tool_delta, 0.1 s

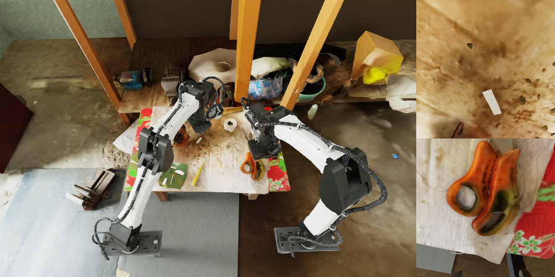R 181 793 389, 0 100 -1, 98 0 20, 40. L -51 847 543, 1 100 1, 55 1 -83, 26. Camera 916, -1 86 51, 100 2 0

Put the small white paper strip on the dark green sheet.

R500500500500500500501 L497503503500497501501
